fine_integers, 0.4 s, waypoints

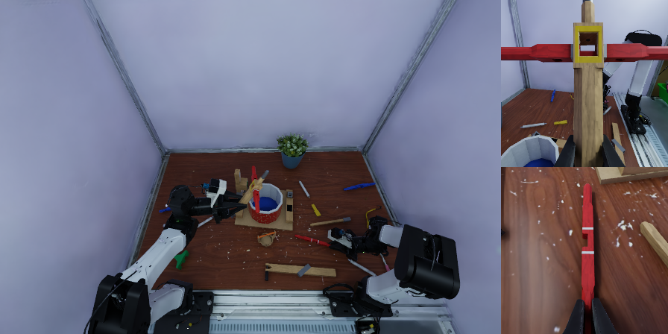R 200 -259 13, 21 68 -70, 95 -30 -1, 11. L 236 93 305, 7 -100 4, -100 -7 6, 24. Camera -104 50 895, 64 3 -77, 1 -100 -3
20044,-25943,1345,-20486,-14996,-8511,1058,23571,9254,30532,12600,-10973,12357,2389

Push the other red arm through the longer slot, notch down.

20001,-26079,4684,-20521,-15034,-8481,0,23554,9254,30534,12595,-10978,12352,0
